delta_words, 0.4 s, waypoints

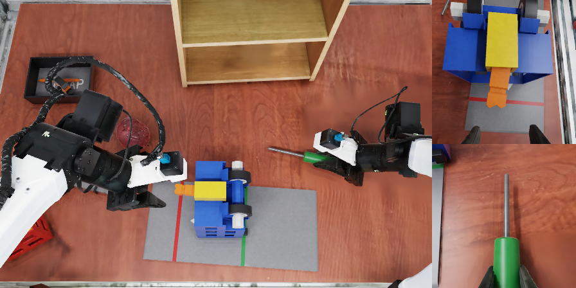R 232 829 298, -72 66 21, 25 -4 97, 22. L -99 699 191, 60 80 -6, 2 -9 -100, 45. Camera 855, 0 93 37, 100 0 0

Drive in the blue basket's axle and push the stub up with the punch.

R left 2 down 13 near 9 tipnear 2 tipright 1 close 22 L right 10 up 19 away 4 tipaway 3 cw 2 tipright 5 close 1
